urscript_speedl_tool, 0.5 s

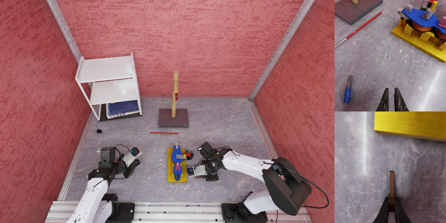R 202 887 281, -17 98 -2, -12 0 99, 9. L -146 812 327, 62 62 48, 61 1 -79, 9. Camera 901, 1 77 63, 100 -1 0

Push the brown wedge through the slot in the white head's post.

speedl(in_tool([0.038, 0.036, -0.116, -0.01, 0.02, 0.04]), a=5) # right
rq_move(255) # right
speedl(in_tool([0.059, 0.043, 0.046, -0.12, 0.01, 0.51]), a=5) # left
rq_move(232) # left
